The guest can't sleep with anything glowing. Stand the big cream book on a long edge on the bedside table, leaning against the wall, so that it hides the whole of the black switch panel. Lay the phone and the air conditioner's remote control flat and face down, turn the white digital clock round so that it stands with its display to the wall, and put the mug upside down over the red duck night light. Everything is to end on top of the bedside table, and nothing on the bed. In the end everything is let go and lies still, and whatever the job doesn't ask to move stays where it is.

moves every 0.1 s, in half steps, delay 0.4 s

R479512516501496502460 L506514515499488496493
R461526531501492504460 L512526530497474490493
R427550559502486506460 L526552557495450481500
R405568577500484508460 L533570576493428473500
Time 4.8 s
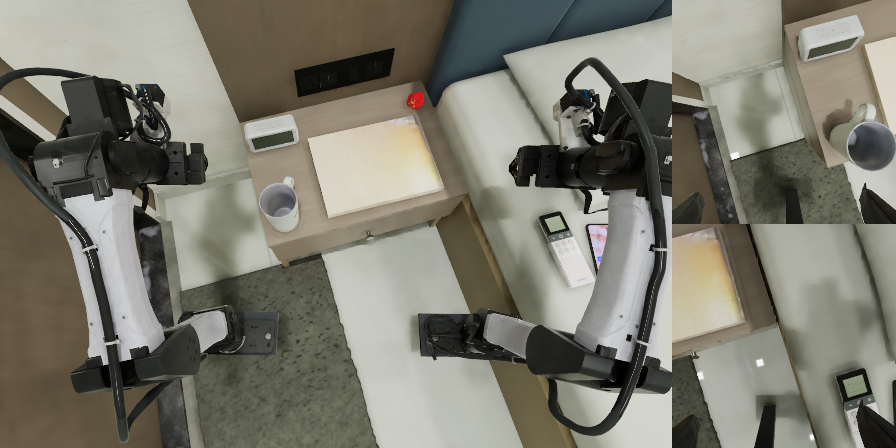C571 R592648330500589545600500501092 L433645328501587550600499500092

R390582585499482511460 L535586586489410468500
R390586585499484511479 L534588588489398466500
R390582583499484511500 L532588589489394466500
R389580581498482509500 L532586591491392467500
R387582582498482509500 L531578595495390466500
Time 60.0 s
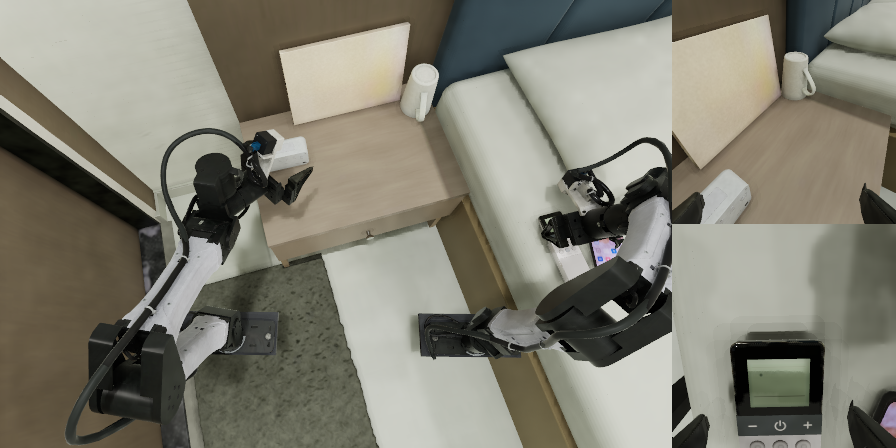C571 R626694315494598519596501527081 L481668346566524571574499433092

R500510500
R500512500
R500512500
R498508499
hold
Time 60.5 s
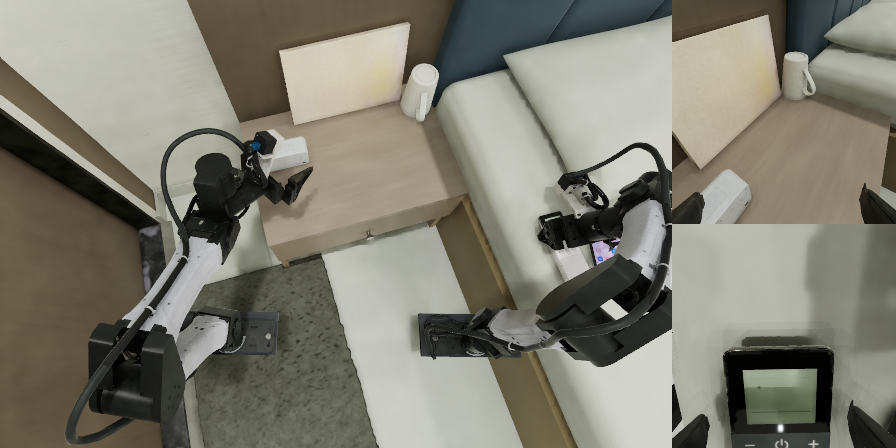C571 R626697315494598519596501527081 L481668346566524571574499433092

hold
hold
R500500500501504502460
R500500500501504502460
R498498501501504502460
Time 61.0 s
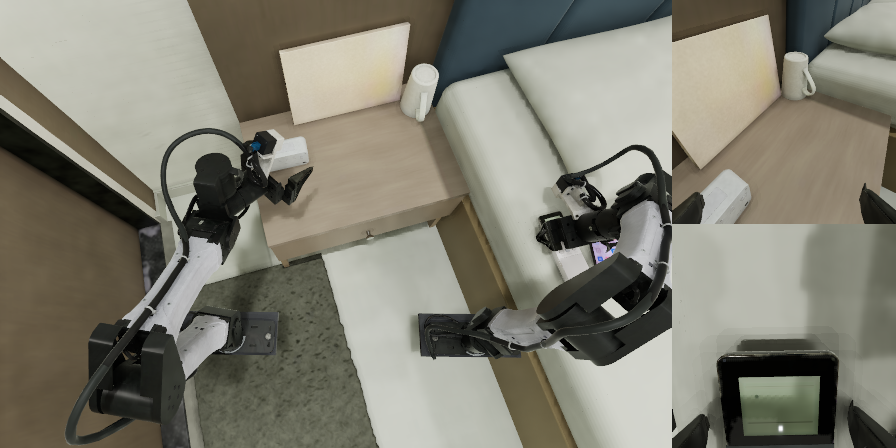C571 R626698315493598519596501527081 L481668346566524571574499433092

R498498501501502502460
R498498501500502500460
R498500501500500500460
hold
hold
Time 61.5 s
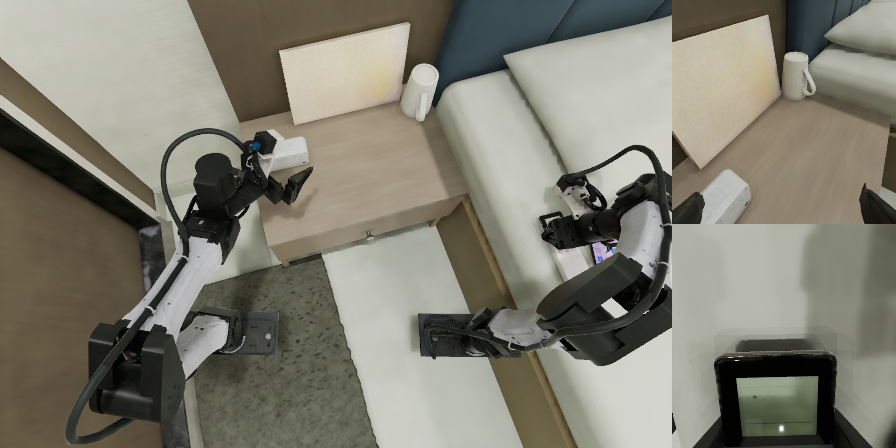C571 R626699315494598519597501525055 L481668346566524571574499433092

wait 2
R498484501 L510500499495502495500
R498468501 L523498500487502489500
R500438506504502499490 L552496501468506473500
R506410515510504497490 L573490503454508458500
R500400546531524500490 L588486504442510447500
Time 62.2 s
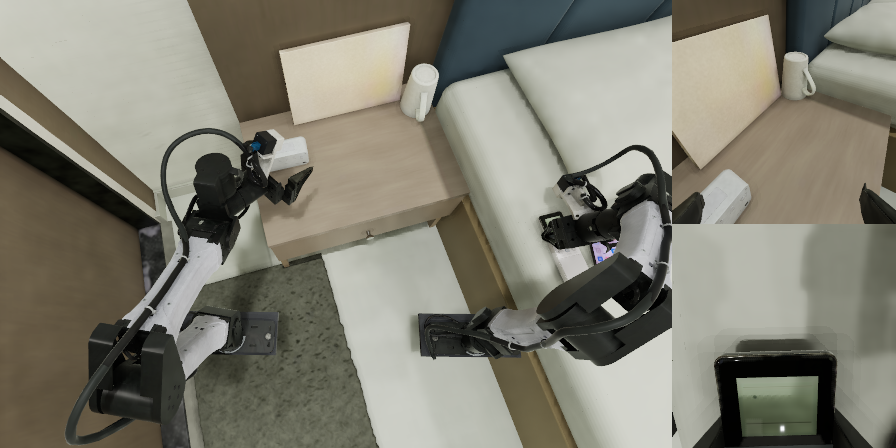C571 R626699315494598519597502525055 L481668346566524571574499433092

R483404567549542506490 L593488500433510441500
R449402582561556525490 L599484499429512436500
R425398590567564542490 L600482496427514435500
R391404595565558566490 L602484494424516433500
R374404595561552583490 L601486492422516434500
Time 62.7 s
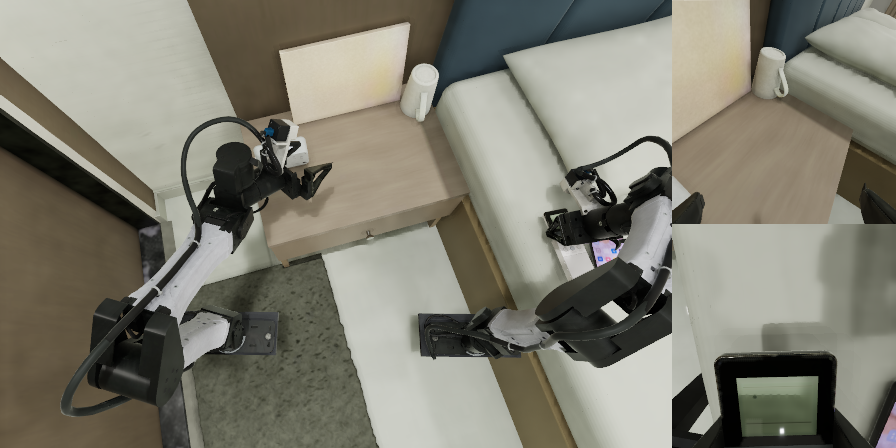C571 R624689316492597524599504515055 L495668347575527561566464434092

R360408595550540596490 L603488489419518437500
R350412591543530607490 L601490490417518437500
R346422589530516612490 L599490492417518437500
R343432579519504617490 L597494493414520440500
R340446574503490619490 L592498496420518447500
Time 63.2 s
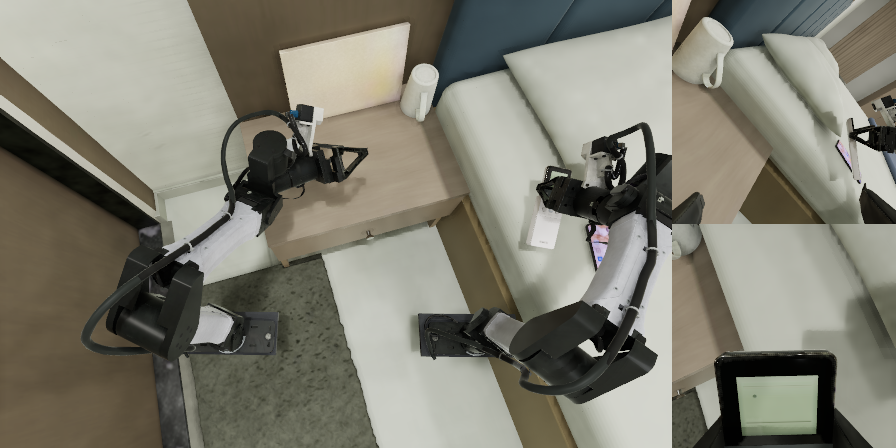C571 R611673334486577563596526489055 L514665348587516546540422451092

R337462566489480621490 L587498500426516454500
R350484552474470612490 L570498508447510471500
R365496536465464600490 L558498516465504485500
R401498518466468575490 L538494517483500492500
R427498505469474556490 L526496514493498496500
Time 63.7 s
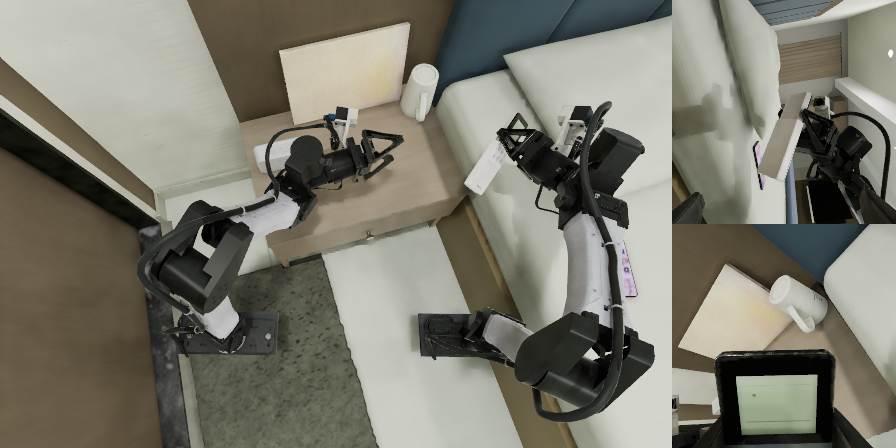C571 R584660356453538580563578500055 L535663347595496532500401488092

R458492497478482535490 L515504510
R474490495487488520490 L508506506
R484490496494492510490 L503506505
R487488497501494504490 L503506503
R489488497504494501490 L503506503
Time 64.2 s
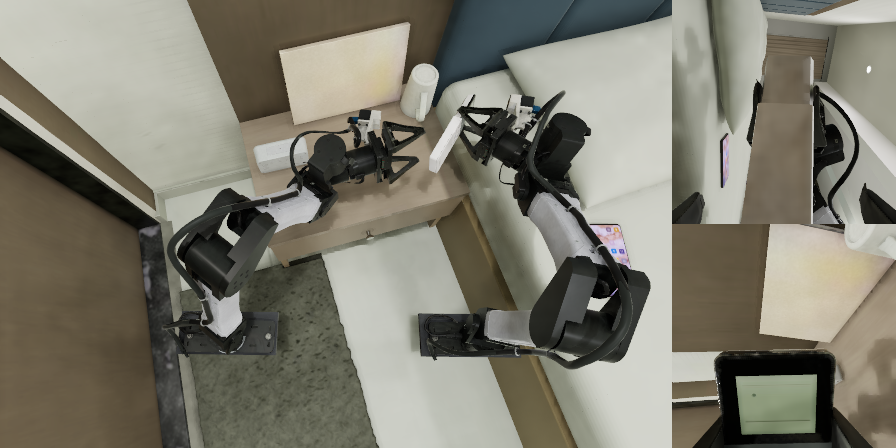C571 R563660365426515566515599494055 L545662349595492530490401506092

R489488499504494499490 L503506503
R491490498 L505506503
R494490500 L502504501
R499490502
R499490502
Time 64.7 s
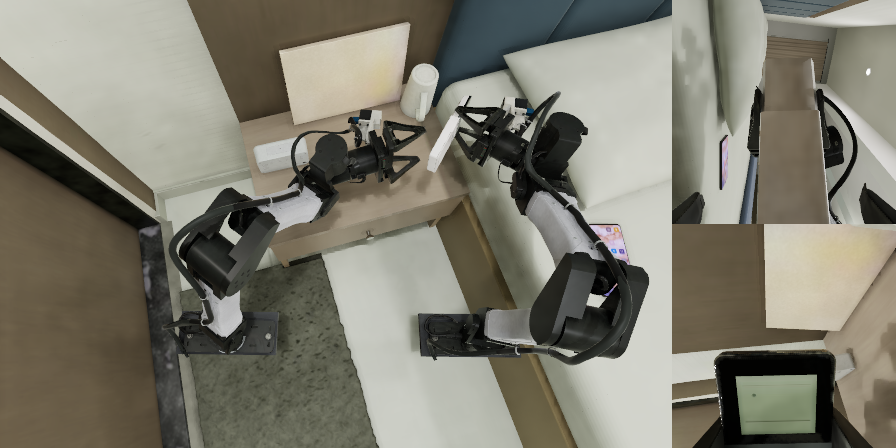C571 R562660364425514564511599490055 L545662349595492530490401507092

R501490504
R501490504
R501490504
R501494502
hold
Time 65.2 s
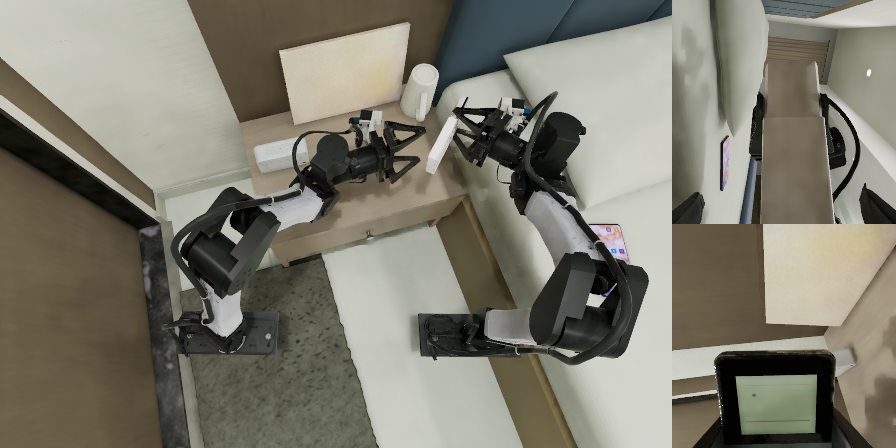C571 R561660364423514563510599490055 L545662349595493531490401507092

hold
hold
L509494502
L516488504
L526480505502502499500
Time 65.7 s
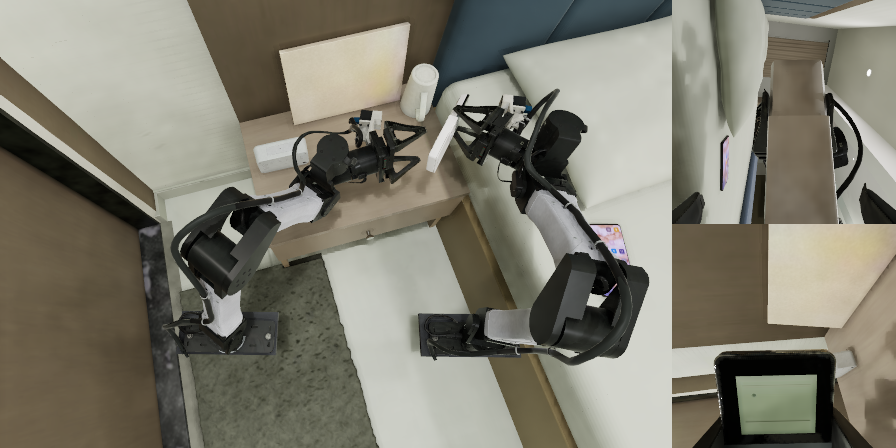C571 R561658364423514563511599492055 L545662349595493531490401507092

L531476508
L534482510504502499500
L534488510
L527496507
L523498508
L519496507
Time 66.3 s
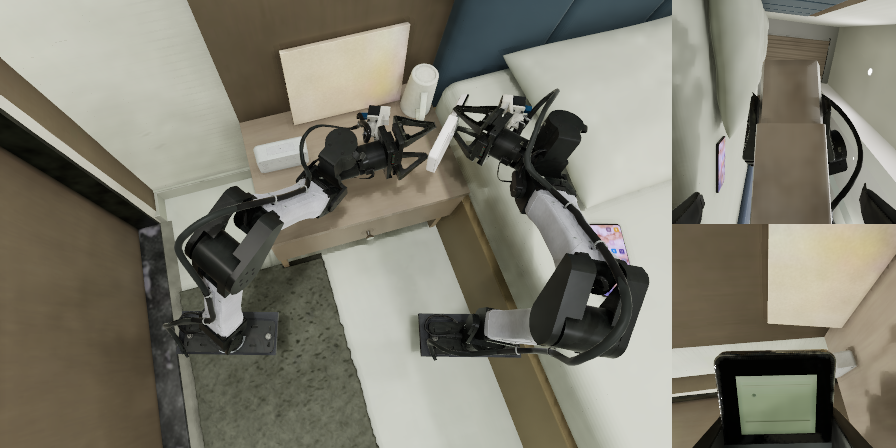C571 R561658364423514563511599492055 L550659351595492529490401507092

L519496507
L516498506
L514498505
L514498505
L514498507
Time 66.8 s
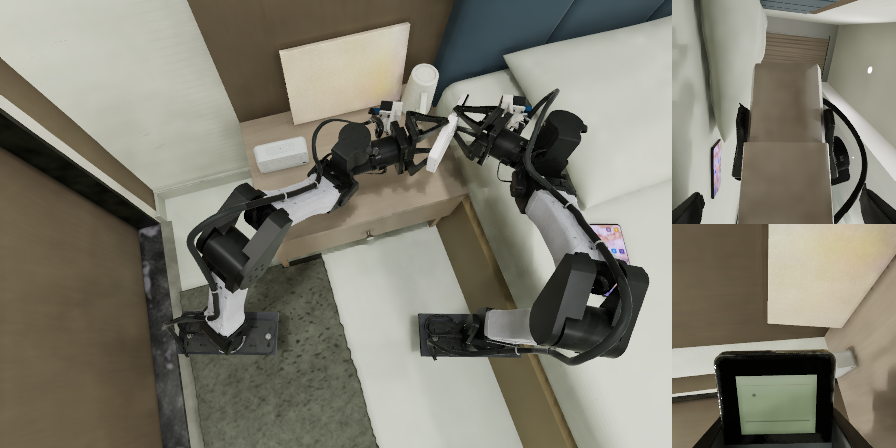C571 R561658364423514563511599492055 L556658352595492529490401507092

L511498503
L505500503
hold
hold
L501500502502500499460
